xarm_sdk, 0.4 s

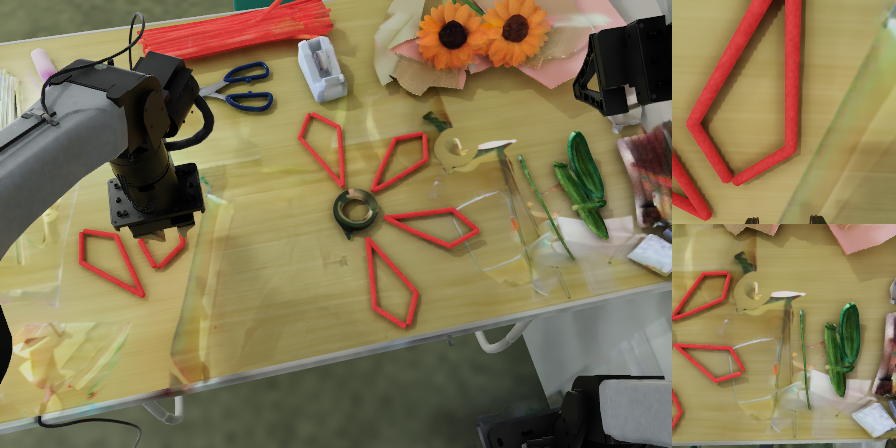R 280 -358 308, 47 -2 -88, 0 -100 1, 92. L 348 113 59, -5 1 -100, 4 -100 -1, 24. Camera -4 1 703, 44 -13 -89, -23 -97 3
right.set_servo_cartesian([280.1, -358.1, 308.3, 179.0, -27.8, 0.2])
right.set_gripper_position(849)
left.set_servo_cartesian([348.0, 112.7, 59.0, -179.5, 2.8, 2.4])
left.set_gripper_position(219)

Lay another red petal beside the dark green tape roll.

right.set_servo_cartesian([280.1, -358.1, 308.3, 179.1, -27.9, 0.1])
right.set_gripper_position(850)
left.set_servo_cartesian([353.9, 118.4, 51.5, -180.8, 1.1, 1.9])
left.set_gripper_position(215)
